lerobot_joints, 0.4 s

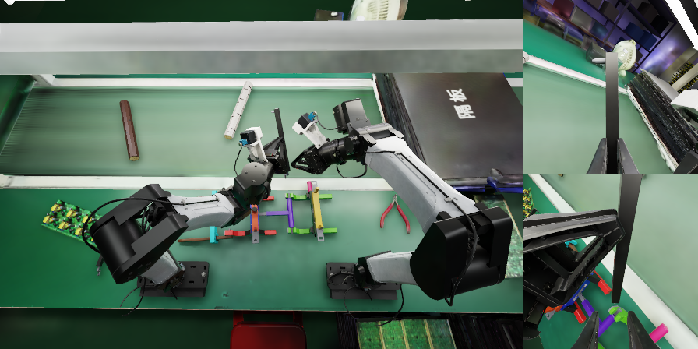R joints 14 88 64 -46 -39 -17, 294 -86 159, 10 68 -73, 64 -60 -47, 28. L joints -50 99 37 56 -25 -38, 349 -34 181, 90 -42 -10, -29 -77 57, 11. Camera 3 5 773, 38 2 -92, 1 -100 -2
{"right_j1.pos": 14.1, "right_j2.pos": 88.3, "right_j3.pos": 64.1, "right_j4.pos": -46.2, "right_j5.pos": -39.4, "right_j6.pos": -17.4, "right_grip.pos": 30, "left_j1.pos": -50.0, "left_j2.pos": 99.3, "left_j3.pos": 37.3, "left_j4.pos": 55.6, "left_j5.pos": -24.9, "left_j6.pos": -37.9, "left_grip.pos": 11}

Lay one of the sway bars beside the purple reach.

{"right_j1.pos": 15.0, "right_j2.pos": 88.8, "right_j3.pos": 63.7, "right_j4.pos": -44.7, "right_j5.pos": -38.8, "right_j6.pos": -16.2, "right_grip.pos": 30, "left_j1.pos": -50.1, "left_j2.pos": 98.5, "left_j3.pos": 37.2, "left_j4.pos": 56.4, "left_j5.pos": -25.1, "left_j6.pos": -38.2, "left_grip.pos": 0}
